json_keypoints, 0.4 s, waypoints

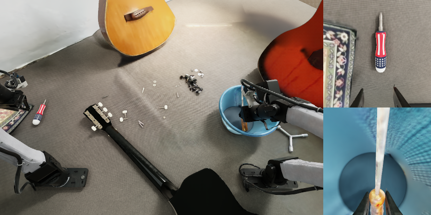R 258 -354 56, 38 7 -92, 16 -99 -1, 22. L 263 604 107, -1 -1 -100, 0 -100 1, 41. Camera -87 -4 734, 49 2 -87, 1 -100 -2
{"right": {"points": [212.0, -362.2, 166.2, 254.7, -333.3, 55.9, 261.6, -374.6, 55.7]}, "left": {"points": [263.5, 604.9, 227.4, 262.4, 573.8, 107.5, 262.6, 634.5, 107.2]}}

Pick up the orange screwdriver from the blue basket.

{"right": {"points": [212.1, -362.2, 180.7, 257.1, -344.1, 70.5, 260.3, -363.8, 70.4]}, "left": {"points": [262.4, 596.8, 230.2, 261.4, 540.8, 112.6, 261.5, 642.1, 108.1]}}
